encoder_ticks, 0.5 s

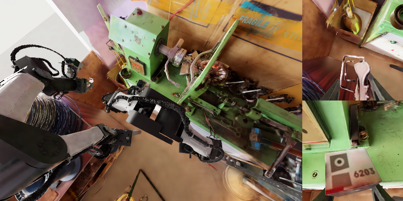R joints 68 138 93 -53 59 107, 283 96 114, 77 -38 -51, -50 -86 -10, 56. L joints 44 80 52 -43 20 45, 252 389 207, 46 -4 -89, -9 -100 0, 50. Camera 57 -2 666, 28 8 -96, 10 -99 -5
2826,3616,3101,1441,2718,3263,56,2544,2957,2635,1557,2278,2561,50

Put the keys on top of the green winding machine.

2816,3607,3080,1421,2749,3251,51,2544,2957,2635,1557,2278,2561,43
